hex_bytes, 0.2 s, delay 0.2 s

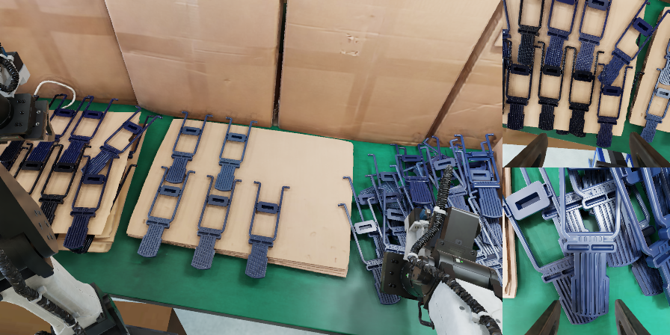R 270 680 263, 5 92 39, 98 3 -20, 51. L -387 499 441, -1 94 33, 100 -1 7, 76. Camera 728, 0 80 60, 100 0 0

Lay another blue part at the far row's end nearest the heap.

8058008008008008007518008008008008008002FD
